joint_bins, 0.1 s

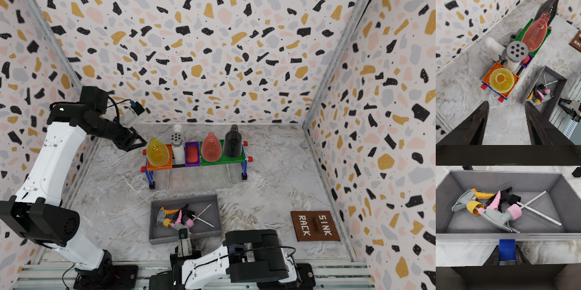R joints 96 114 62 -36 53 86, 102 40 33, 80 10 -60, 14 -99 2, 24. L joints -4 96 110 -76 27 37, 368 199 316, 39 -49 -78, -75 -66 3, 54. Camera -128 -58 873, 64 -2 -77, -1 -100 1

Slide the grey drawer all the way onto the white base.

128 128 128 128 128 128 0 128 128 128 128 128 128 151
